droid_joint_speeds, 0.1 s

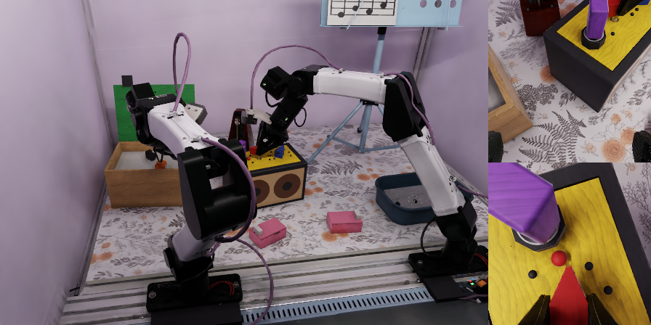R joints 43 128 123 -60 -19 -37, 356 98 159, 7 51 -86, 99 -12 1, 18. L joints 21 53 53 -57 42 46, 242 277 233, 62 -48 -62, -61 -79 1, 71. Camera -568 289 688, 84 -13 -52, -15 -99 1

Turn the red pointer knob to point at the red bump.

[-0.03, -0.05, -0.21, 0.19, -0.04, -0.02, 0.87, 0.00, 0.00, 0.00, 0.00, 0.00, 0.00, 0.23]
